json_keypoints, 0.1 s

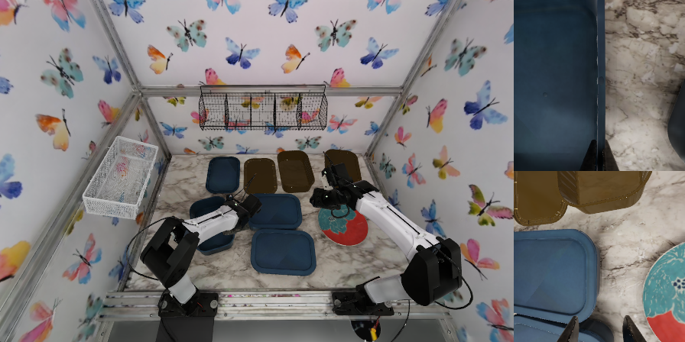R 328 -168 172, 41 25 -88, -1 -96 -28, 37. L 280 170 62, 35 24 -91, 30 -94 -13, 5. Camera -122 67 906, 64 0 -77, -1 -100 0
{"right": {"points": [278.2, -198.0, 277.1, 328.3, -140.7, 180.0, 327.6, -195.4, 164.2]}, "left": {"points": [238.4, 141.2, 171.0, 284.1, 157.8, 60.6, 276.5, 181.6, 63.9]}}

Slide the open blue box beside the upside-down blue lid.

{"right": {"points": [278.3, -197.9, 277.2, 328.3, -140.2, 180.2, 327.7, -195.7, 164.1]}, "left": {"points": [257.8, 178.1, 173.9, 299.4, 198.8, 62.8, 293.1, 217.6, 65.8]}}
